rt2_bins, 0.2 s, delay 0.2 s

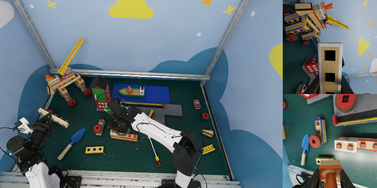R 247 56 164, 24 41 -88, -10 -89 -44, 30. L 256 367 226, 99 -14 2, -5 -23 97, 31. Camera -115 -76 901, 62 -1 -78, 3 -100 3

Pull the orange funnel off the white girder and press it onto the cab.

0 132 134 120 116 128 131 255 128 128 129 129 127 128 255
